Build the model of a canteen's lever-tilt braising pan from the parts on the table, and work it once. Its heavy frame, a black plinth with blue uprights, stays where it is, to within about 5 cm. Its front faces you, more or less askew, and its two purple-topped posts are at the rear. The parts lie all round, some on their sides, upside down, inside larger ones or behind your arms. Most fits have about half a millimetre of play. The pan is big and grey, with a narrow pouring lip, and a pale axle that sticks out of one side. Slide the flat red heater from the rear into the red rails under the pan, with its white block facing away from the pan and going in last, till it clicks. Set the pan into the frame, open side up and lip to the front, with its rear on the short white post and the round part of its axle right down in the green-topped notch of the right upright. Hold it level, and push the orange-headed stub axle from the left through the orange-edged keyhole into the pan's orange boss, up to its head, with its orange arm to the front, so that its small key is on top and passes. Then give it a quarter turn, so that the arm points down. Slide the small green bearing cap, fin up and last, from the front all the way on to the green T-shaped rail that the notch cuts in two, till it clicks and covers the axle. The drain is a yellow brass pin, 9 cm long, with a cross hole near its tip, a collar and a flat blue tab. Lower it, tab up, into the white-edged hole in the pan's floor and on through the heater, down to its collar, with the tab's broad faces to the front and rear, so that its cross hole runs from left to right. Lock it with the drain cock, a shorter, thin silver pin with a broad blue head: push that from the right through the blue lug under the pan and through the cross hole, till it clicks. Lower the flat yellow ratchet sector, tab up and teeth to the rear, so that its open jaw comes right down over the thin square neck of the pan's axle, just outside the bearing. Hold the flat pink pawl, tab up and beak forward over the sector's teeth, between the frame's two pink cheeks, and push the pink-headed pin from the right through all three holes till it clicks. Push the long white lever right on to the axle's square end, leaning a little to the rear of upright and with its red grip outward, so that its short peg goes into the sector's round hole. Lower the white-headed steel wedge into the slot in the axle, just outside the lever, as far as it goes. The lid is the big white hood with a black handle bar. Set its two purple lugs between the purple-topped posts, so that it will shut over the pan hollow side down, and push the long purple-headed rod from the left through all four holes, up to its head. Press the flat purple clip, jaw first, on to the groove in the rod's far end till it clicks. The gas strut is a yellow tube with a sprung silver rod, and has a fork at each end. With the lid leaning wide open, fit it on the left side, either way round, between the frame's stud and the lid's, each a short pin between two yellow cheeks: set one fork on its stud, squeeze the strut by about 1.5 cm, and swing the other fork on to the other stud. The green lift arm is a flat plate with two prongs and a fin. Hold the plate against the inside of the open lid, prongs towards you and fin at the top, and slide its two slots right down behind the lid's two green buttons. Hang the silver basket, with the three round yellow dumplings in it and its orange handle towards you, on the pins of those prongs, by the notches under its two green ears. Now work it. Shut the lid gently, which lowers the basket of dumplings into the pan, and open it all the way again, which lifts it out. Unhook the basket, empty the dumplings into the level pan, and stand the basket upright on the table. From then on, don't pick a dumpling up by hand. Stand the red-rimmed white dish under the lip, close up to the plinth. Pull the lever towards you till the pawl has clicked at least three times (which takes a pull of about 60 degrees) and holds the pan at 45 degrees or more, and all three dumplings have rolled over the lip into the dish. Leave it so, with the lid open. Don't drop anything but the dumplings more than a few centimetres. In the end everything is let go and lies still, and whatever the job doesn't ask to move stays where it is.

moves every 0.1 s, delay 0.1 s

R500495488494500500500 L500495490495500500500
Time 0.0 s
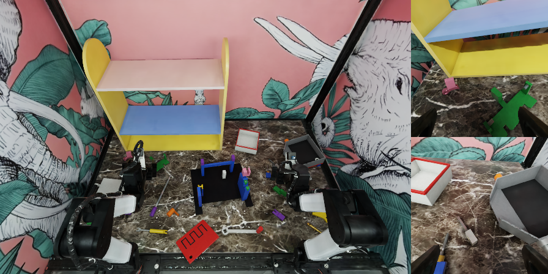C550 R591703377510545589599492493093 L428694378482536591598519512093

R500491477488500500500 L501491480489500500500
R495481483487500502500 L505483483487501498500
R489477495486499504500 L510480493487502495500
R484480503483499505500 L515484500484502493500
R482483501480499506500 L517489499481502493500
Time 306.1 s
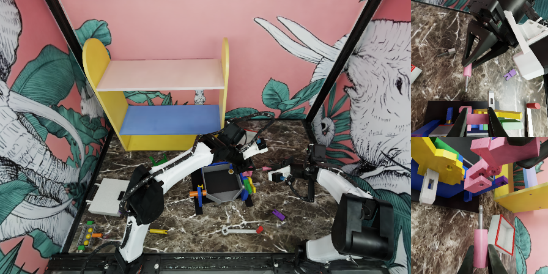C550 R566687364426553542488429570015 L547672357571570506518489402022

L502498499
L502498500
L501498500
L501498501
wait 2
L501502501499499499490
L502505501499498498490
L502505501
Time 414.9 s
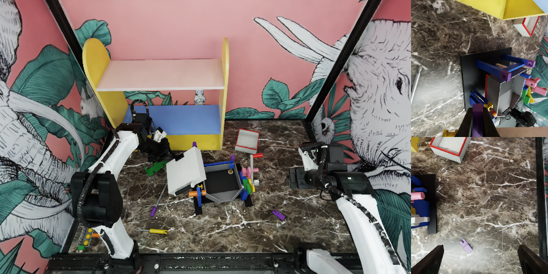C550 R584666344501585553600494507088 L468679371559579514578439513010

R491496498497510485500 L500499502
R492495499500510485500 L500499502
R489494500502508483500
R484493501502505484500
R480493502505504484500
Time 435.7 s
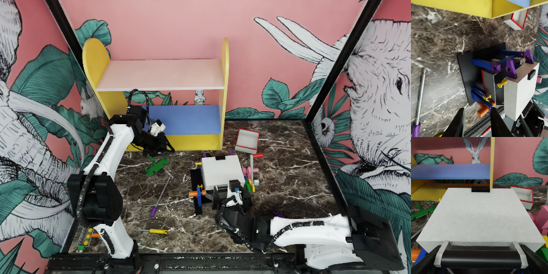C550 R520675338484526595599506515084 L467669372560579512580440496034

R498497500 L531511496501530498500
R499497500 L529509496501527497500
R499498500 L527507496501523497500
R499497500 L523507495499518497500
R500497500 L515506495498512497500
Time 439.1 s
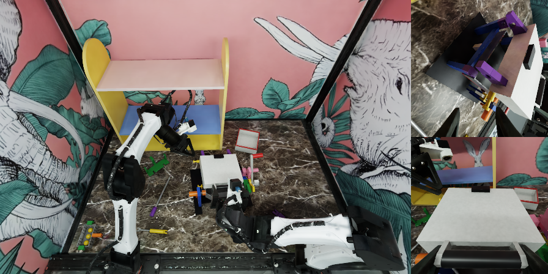C550 R518673338482524595598513516084 L486674372562577484563439452040

R505513500499500495490
R505513500499500495490
R504511500499500495490
R502508500500499496490
R500506500500499497490
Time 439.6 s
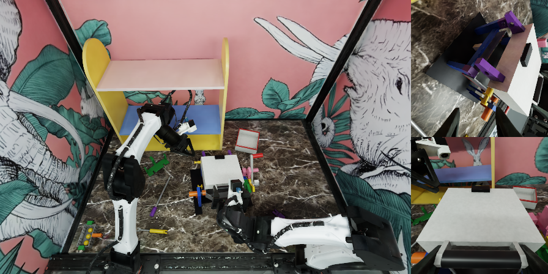C550 R519675338482524595598511515084 L486674372562577484563439452040

R500504500
hold
hold
hold
R498503499
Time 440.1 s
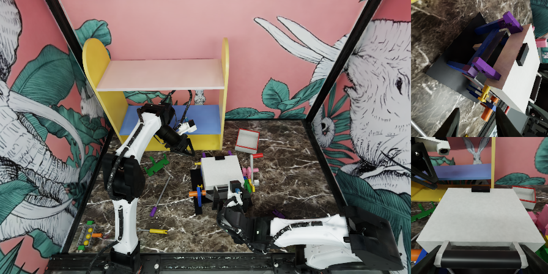C550 R520676338482524595598508516084 L486674372562577484563439452040

R498507498
R502509499
R506508500500500499490
R506503500
R502501500500500498490
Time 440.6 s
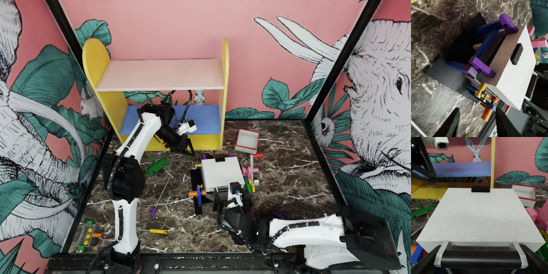C550 R520679338482525595598507517084 L486674372562577484563439452040

R500502500501500495490
R500502499501501495490
R498504499501501495490
R498505499501501496490
R498504500502501496490
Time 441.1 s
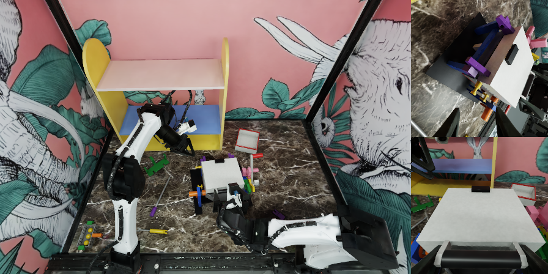C550 R520681338483526595598503517084 L486674372562577484563439452040

R499500500502501498490
hold
R500498499
R500498499
R500498499
R500498499
R500498499
R500498499
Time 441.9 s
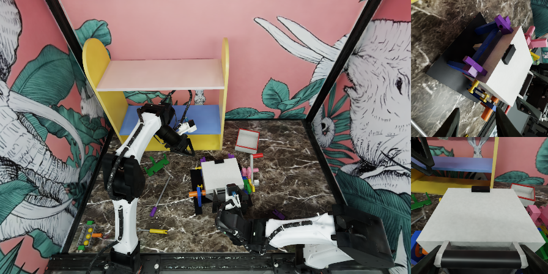C550 R520682338484526595599500517084 L486674372562577484563439452040

R500498500
hold
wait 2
R499501500
R499503501
R499503501
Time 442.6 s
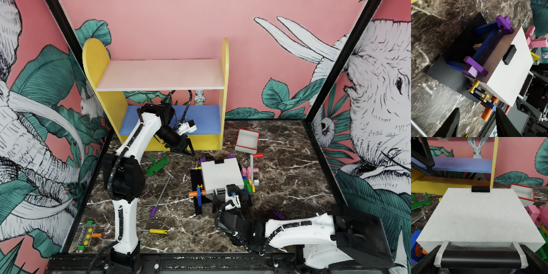C550 R520683338484525596599500516084 L486674372562577484563439452040

hold
hold
hold
hold
R500501501500500500514 L487503494504497506500
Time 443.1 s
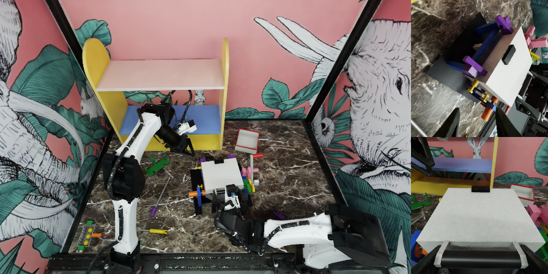C550 R519683338484525596599500516084 L486674372562577484563439452040

R501500502500501500509 L473507487507494513500
R501500502500501500509 L474505486507494513500
R500503501 L472498483510494513500
R499505500498498498500 L470498482511493513500
R499506500498498497500 L466505473508492515500
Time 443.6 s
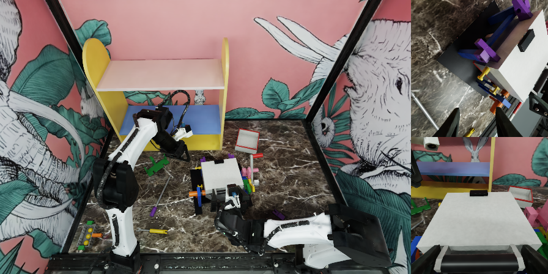C550 R520681338486522596599502514092 L479677366552585490571450451040

R500507496498498496500 L465508472507491515500
R502507493497499495500 L465510473508491514500
R504508491497499495500 L465513473508491514500
R504507492497499496500 L473509482506493511500
R503504492498499497500 L475510483507493510500
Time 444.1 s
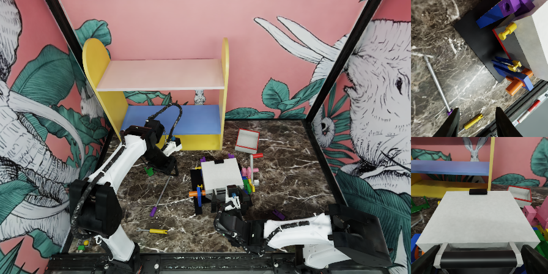C550 R520682337486523596599500514092 L467681353537593498582467454040

R503502491 L474514481507492510500
R503500489 L469520471506491512500
R503500491 L474512478506492510500
R504498492 L475513482507492510500
R504499492 L474518482507492510500
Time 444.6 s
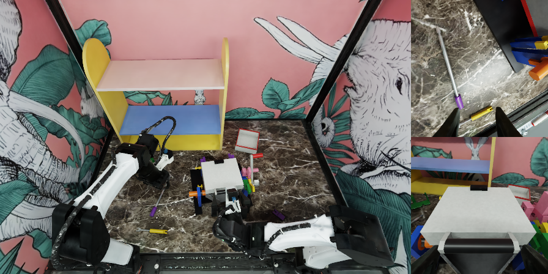C550 R521682334487523596599499514092 L458687343524597507588481457040

R504499491 L470525474506491511500
R504499492 L475518480505492509500
R504499492498499498500 L478518482506492508500
R504499491497499497500 L479522481506493508500
R504499490497499496500 L476529473505492508500
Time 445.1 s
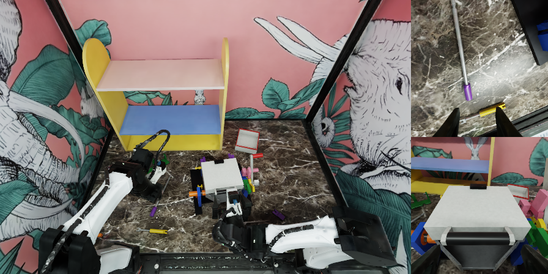C550 R521682332486524596599499515092 L450695333514598513592492462040

R504499492497499496500 L480522479504493507500
R505498496495499495500 L484525486504494506500
R504495499493499494500 L487532491503495505500
R503494500493499495500 L489532491501495504500
R504494500490498494500 L492520496502496503500
